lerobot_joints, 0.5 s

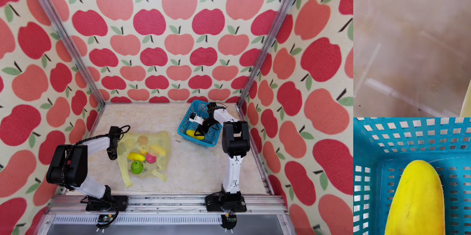R joints 4 121 91 -54 -31 -57, 419 -191 71, 6 51 -86, 89 -41 -18, 66. L joints -2 91 44 -33 -5 -32, 277 311 19, 17 9 -98, 49 -87 0, 5. Camera -129 -59 879, 64 1 -77, 0 -100 -1
{"right_j1.pos": 3.6, "right_j2.pos": 121.1, "right_j3.pos": 91.4, "right_j4.pos": -53.7, "right_j5.pos": -30.6, "right_j6.pos": -57.4, "right_grip.pos": 70, "left_j1.pos": -1.9, "left_j2.pos": 90.8, "left_j3.pos": 43.7, "left_j4.pos": -32.9, "left_j5.pos": -5.4, "left_j6.pos": -31.5, "left_grip.pos": 5}

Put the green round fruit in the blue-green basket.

{"right_j1.pos": 5.7, "right_j2.pos": 111.6, "right_j3.pos": 98.8, "right_j4.pos": -65.8, "right_j5.pos": -29.9, "right_j6.pos": -48.9, "right_grip.pos": 100, "left_j1.pos": -1.9, "left_j2.pos": 90.8, "left_j3.pos": 43.7, "left_j4.pos": -32.9, "left_j5.pos": -5.4, "left_j6.pos": -31.5, "left_grip.pos": 1}
